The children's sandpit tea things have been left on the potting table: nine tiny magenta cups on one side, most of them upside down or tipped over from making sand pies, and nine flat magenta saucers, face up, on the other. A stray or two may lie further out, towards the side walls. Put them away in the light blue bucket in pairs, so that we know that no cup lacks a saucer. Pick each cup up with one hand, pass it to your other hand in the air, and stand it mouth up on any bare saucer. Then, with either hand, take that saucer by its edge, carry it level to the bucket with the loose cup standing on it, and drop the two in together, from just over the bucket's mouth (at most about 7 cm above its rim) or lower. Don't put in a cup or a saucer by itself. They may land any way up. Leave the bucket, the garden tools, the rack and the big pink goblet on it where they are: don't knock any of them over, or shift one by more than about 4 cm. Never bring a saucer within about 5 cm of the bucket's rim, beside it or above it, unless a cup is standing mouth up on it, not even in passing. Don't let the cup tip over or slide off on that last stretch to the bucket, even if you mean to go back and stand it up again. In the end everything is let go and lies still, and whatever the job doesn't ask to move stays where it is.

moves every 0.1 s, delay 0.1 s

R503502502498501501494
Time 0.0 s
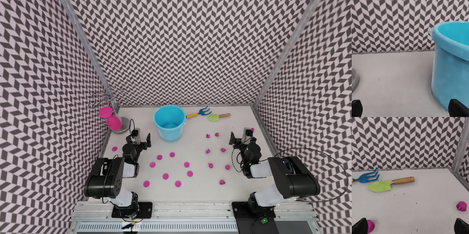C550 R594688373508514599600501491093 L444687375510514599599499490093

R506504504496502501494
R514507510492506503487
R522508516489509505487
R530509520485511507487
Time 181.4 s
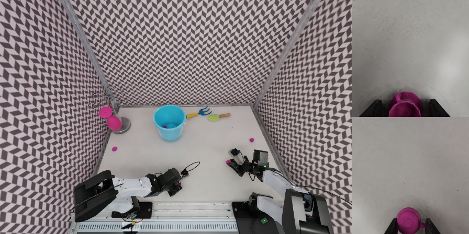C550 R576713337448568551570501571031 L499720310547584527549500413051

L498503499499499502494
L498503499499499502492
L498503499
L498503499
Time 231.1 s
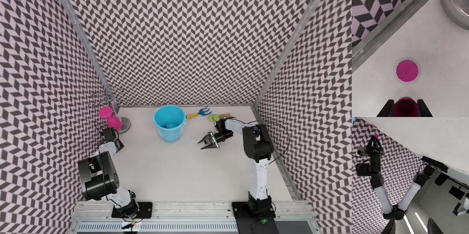C550 R530690353408522467540549422036 L396708360463585538571500570025

hold
L493502508
L486505516
L482507520
L484507519
L491507514
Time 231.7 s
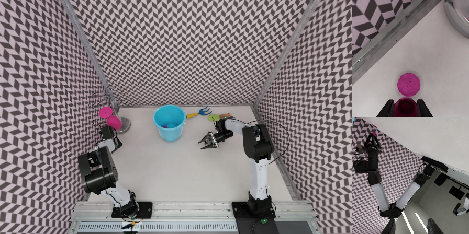C550 R530690353408522467540549422036 L391710365461585536570502571025

L495507511
L500507508
L501507506
L502505505
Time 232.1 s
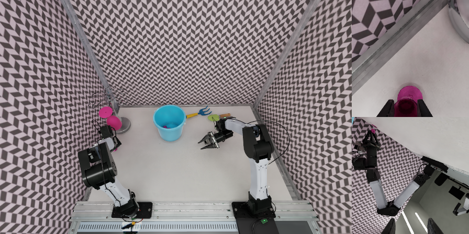C550 R530690353408522467540549422036 L389712367461585536570502571025

L503504504
L504505503
L504506502
L505508501
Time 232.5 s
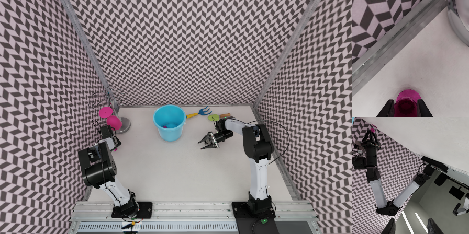C550 R530690353408522467540549422036 L388713368460584537570502571025

L505509500
L505510499
L506511498
L506511498499501497500
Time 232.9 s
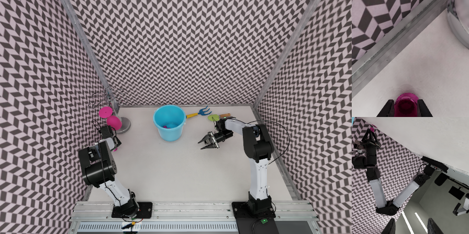C550 R530691353408522467540549422036 L388713368460583538570501571025

L507511497498501497500
L507510496498501497500
L507509496499501497500
L507508496
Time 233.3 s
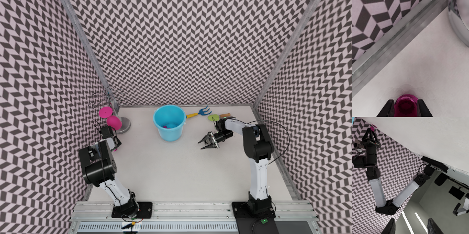C550 R530691353408522467540549422036 L388714368460584538570501571025

L507507497
L506507497
L505505498
L504504498499500499526
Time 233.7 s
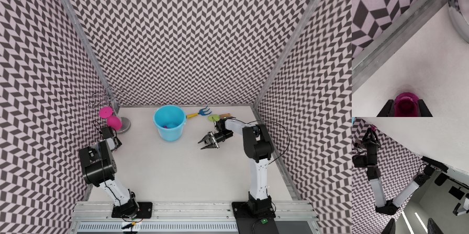C550 R530691353408522467540549422036 L389716368462584537571501571025

L502502499500500499526
L501501500500500500517
hold
hold
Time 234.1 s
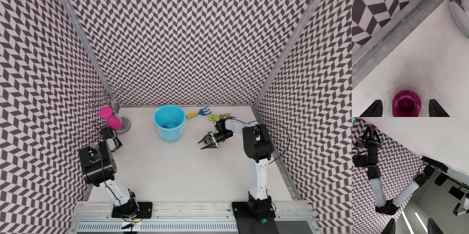C550 R530691353408522467540549422036 L389716367462585537571501570050

hold
L500503500
L500506499
L500509499
L500510498
L500508500
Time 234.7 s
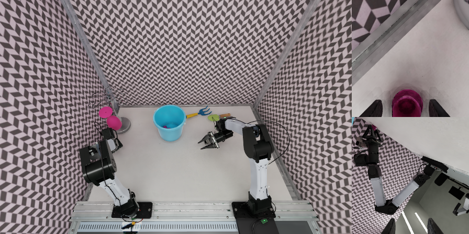C550 R530691353408522467540549422036 L390719367463585537571501571050

L499507500
L499504501
L499504501
L500504499
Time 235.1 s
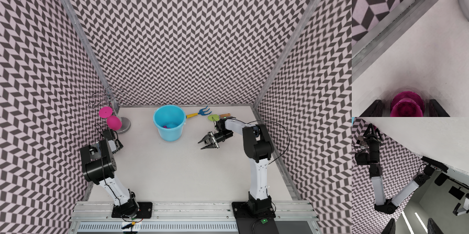C550 R530691353408522467540549422036 L390720367462584538571500571050

L500504498
L501504497498500499494
L501504497498500499494
L502504497498500499492
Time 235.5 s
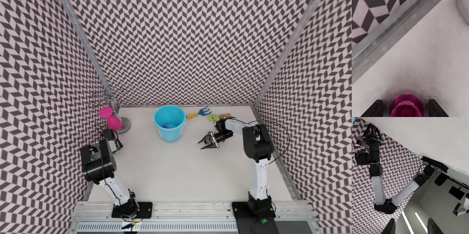C550 R530691353408522467540549422036 L389720367461584538571500571045

L502504497
L502504497
L502504497
L502504498
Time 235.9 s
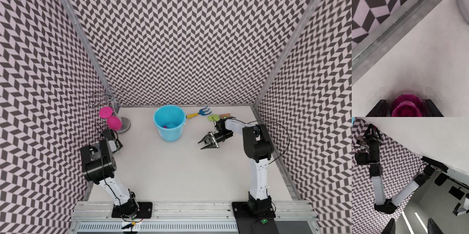C550 R530691353408522467540549422036 L389720367461584538571500571041

L502503498
L502503498499500499494
L502503497499500499494
L502503498499500499489
L502503498499500499492
L502503498499500499494
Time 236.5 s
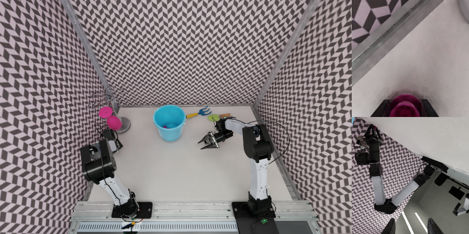C550 R530691353408522467540549422036 L389720367461584538570501571034

L502503498499500499494
L502503498499500499494
L500496502499500499504
L498489505
L497483508
L496476510
L494474511
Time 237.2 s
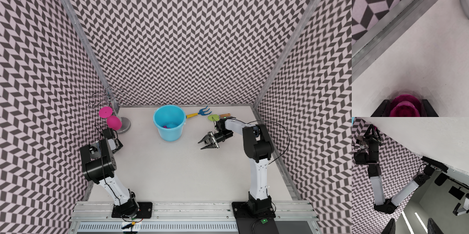C550 R530691353408522467540549422036 L390720367465587534571501571034

L491472514504500503500
L491474514505500504500
L491476513506500505500
L490477513507500505500
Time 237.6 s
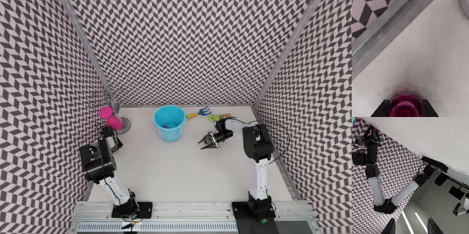C550 R530691353408522467540549422036 L390719367466589532571502571034

L490477514507500506500
L490477514507500506500
L490477514507500506500
L490477514507499506500
L491480512507499505500
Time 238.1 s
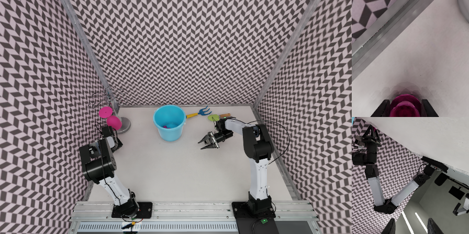C550 R530691353408522467540549422036 L390718368466588533571501570034

L492483508505499505500
L495490504503500503500
L497496501
hold
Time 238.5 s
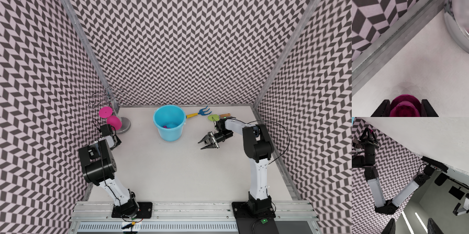C550 R530691353408522467540549422036 L388713370463585537570500571034

hold
hold
L503499497
L505497494
L514491487
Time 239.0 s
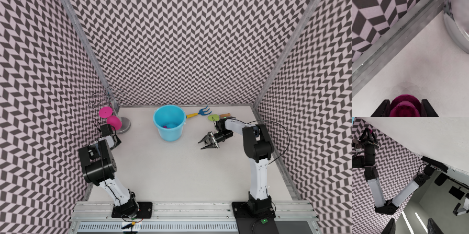C550 R530691353408522467540549422036 L388712370462584538571500571034

L522488479
L537483473497501498500
L545481471496500498500
L552478476495500497500
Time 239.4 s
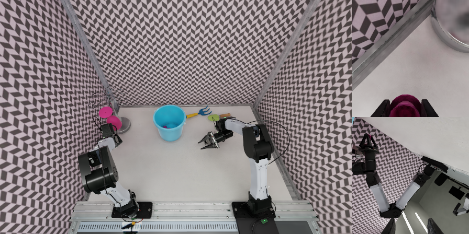C550 R530691353408522467540549422036 L396702367461582543573499568034

L554479479494500497500
L553480486493499496500
L550477493493499497500
L546473502494499498500
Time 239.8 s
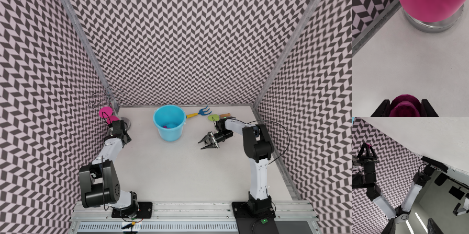C550 R530691353408522467540549422036 L415692367465582545577499563034

L544472505494498498500
L543475507494498499500
L542480509492498499500
L537490507490499500500
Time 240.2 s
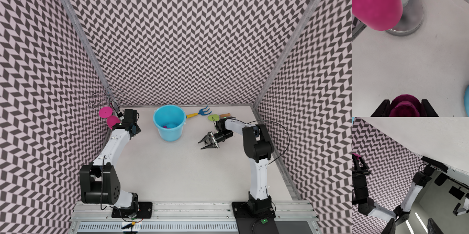C550 R530691353408522467540549422036 L431676374468581549580495559034

L532495506490498500500
L526498503490498501500
L527499505491499501500
L529498507492500502500
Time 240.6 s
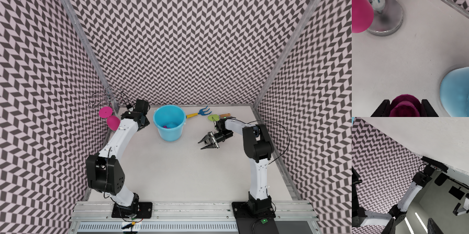C550 R530691353408522467540549422036 L443669380470582549582496557034

L529499508492500502500
L530501509492500502500
L530504510492500502500
L530507509492500503500
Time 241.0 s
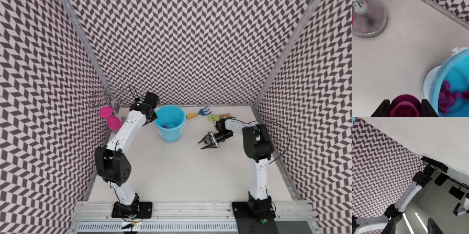C550 R530691353408522467540549422036 L455663387472582550584495554034

L531511509492500503500
L532514510492500503500
L529516509492500503500
L528519509492500503500
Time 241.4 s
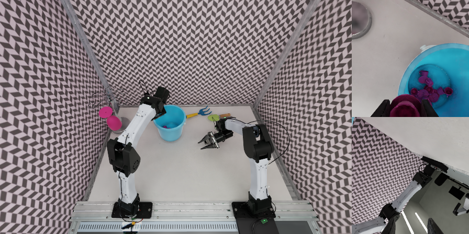C550 R530691353408522467540549422036 L467661393475582551586495551034

L526522508492500504500
L520523505492500504500
L513524502492499504500
L504522497492498504519
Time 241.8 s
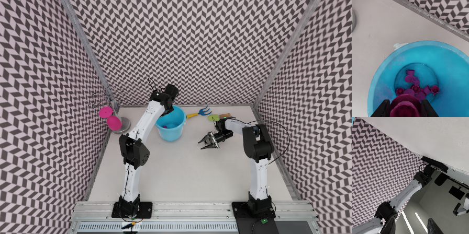C550 R530691353408522467540549422036 L476663397476583551588496548034

L499519495493498504519
L497517494494498504512
L498517495494498504500
L498517495494498503500
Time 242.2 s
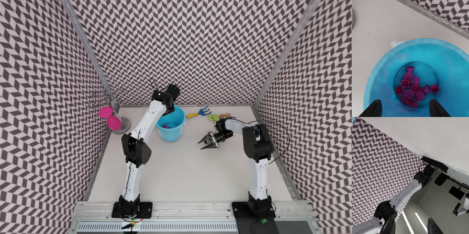C550 R530691353408522467540549422036 L476663397475583550587497549052

L498517495494498503500
L494512488495499503500
L489505481497499502500
L485496474
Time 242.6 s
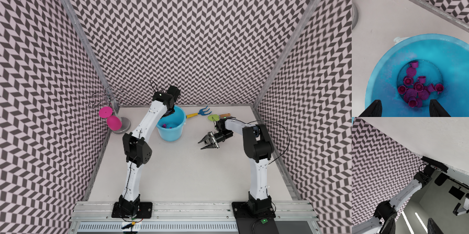C550 R530691353408522467540549422036 L474670394471586543587504550052

L484479475503500498500
L486469481507500497500
L488473485506500497500
L489483488504500498500
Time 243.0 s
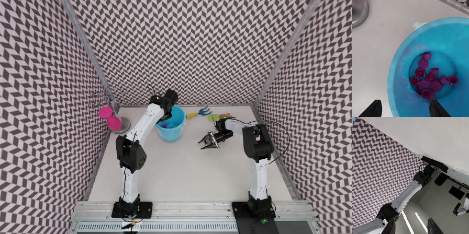C550 R530691353408522467540549422036 L471665387472585544587503550052

L490490490
L492492491
L492489492
L493488493503500499500
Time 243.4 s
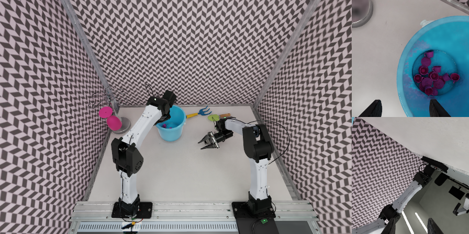C550 R530691353408522467540549422036 L469665384471585543587504550052

L492487493503500499500
L492488492
L492489493
L493490495
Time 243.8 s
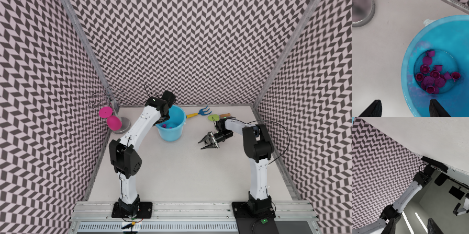C550 R530691353408522467540549422036 L468663382472585544587503550052

L494491497
L494492498
L494492498
L494491498
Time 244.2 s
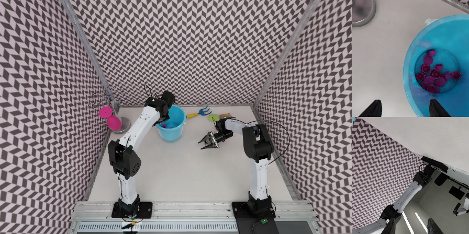C550 R530691353408522467540549422036 L468663382472585544587503550052

L495492499
L496495500
L498499500
hold
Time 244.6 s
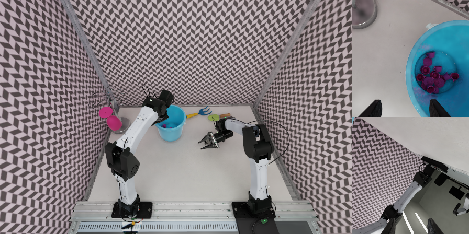C550 R530691353408522467540549422036 L467661381472584546587501550052

hold
hold
hold
hold
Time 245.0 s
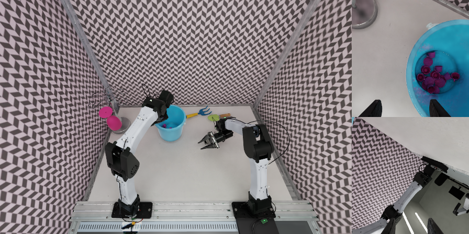C550 R530691353408522467540549422036 L467661381472584546587502550052

hold
hold
hold
hold
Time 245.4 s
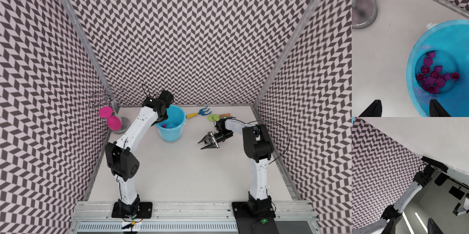C550 R530691353408522467540549422036 L467661381472584546587502550052

hold
hold
hold
hold
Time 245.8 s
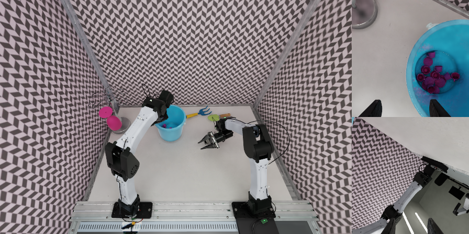C550 R530691353408522467540549422036 L467661381472584546587502550052

done
